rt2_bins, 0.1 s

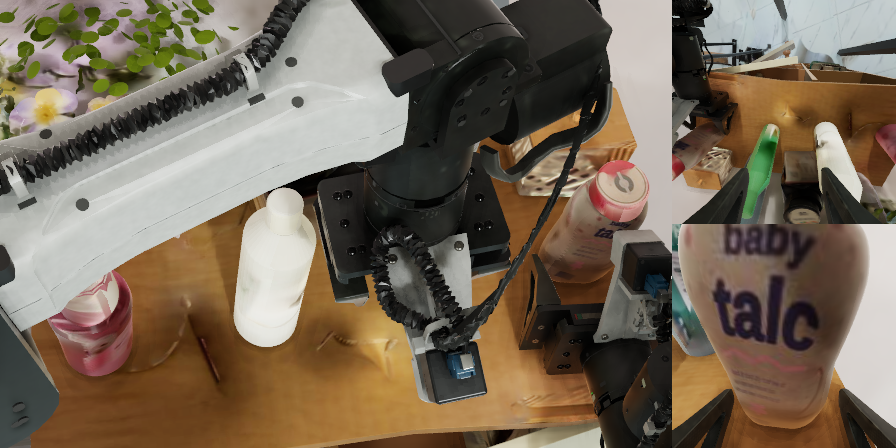R 464 -132 25, 91 37 -15, 38 -93 0, 86. L 306 14 191, 3 -9 -100, -48 87 -9, 60. Camera -9 13 759, 51 9 -85, 29 -95 8

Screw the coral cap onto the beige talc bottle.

0 128 128 128 128 128 128 19 128 128 128 128 128 128 93
